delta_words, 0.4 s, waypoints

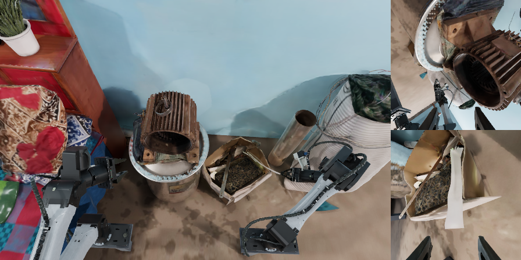R 460 1093 425, -64 68 36, 76 62 20, 53. L -240 776 326, 53 65 55, -12 -58 80, 41. Camera 1373, 1 85 52, 100 -1 0

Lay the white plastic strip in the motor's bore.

R left 30 down 35 away 19 tipaway 1 cw 1 tipright 2 open 1 L right 0 tipaway 0 open 1
